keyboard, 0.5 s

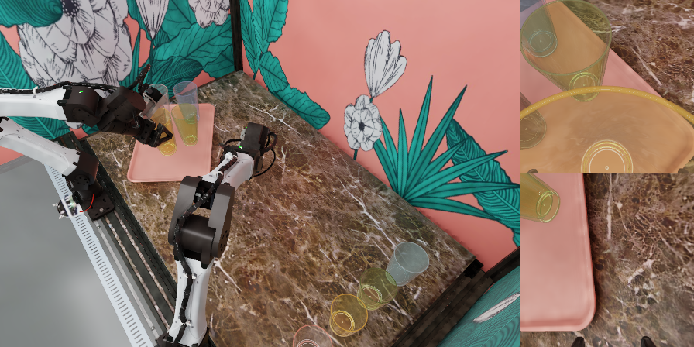R -94 779 670, -39 69 61, 83 55 -9, 31. L -297 704 731, 47 70 54, 77 -2 -64, 78. Camera 873, 0 78 63, 100 0 0

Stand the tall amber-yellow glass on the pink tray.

R> a33 f34 w41 q3 j3 x1 L> a24 f20 w5 q3 l1 x16
